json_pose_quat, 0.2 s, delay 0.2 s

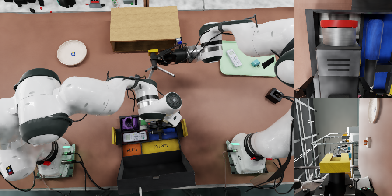R 431 -21 248, -13 99 0, 1 0 -100, 27. L 154 -34 46, -2 16 -99, -99 -10 0, 79. Camera -57 17 1048, 33 0 -94, -2 -100 0
{"right": {"position": [0.431, -0.021, 0.248], "rotation": [0.705, -0.706, -0.050, 0.045], "gripper": 0.027}, "left": {"position": [0.154, -0.034, 0.046], "rotation": [0.053, -0.741, 0.667, 0.058], "gripper": 0.079}}

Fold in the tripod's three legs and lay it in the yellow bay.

{"right": {"position": [0.434, -0.019, 0.246], "rotation": [0.707, -0.704, -0.049, 0.046], "gripper": 0.000}, "left": {"position": [0.153, -0.034, 0.045], "rotation": [0.052, -0.741, 0.667, 0.058]}}
